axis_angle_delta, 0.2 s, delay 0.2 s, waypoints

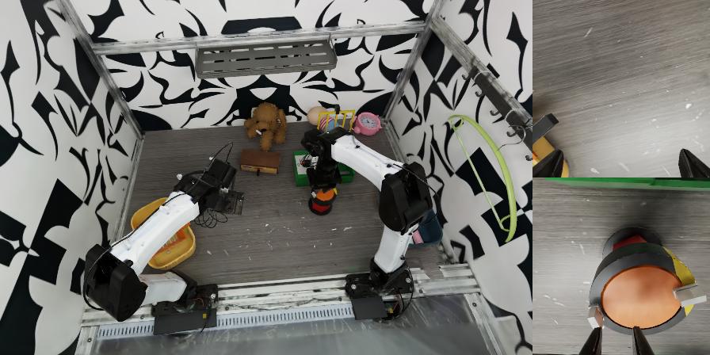R 294 -155 130, -3 0 -100, 3 -100 0, 22. L 250 163 171, 40 -9 -91, -22 -98 0, 85. Camera -181 50 940, 56 -3 -83, -8 -100 -2

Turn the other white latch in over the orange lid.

right position: -0.2 0.7 1.6; rotation: 0.01 -0.14 0.99 11.5; gripper: 2.2
left position: 0.0 0.1 0.0; rotation: -0.96 0.12 -0.24 0.2; gripper: 8.6
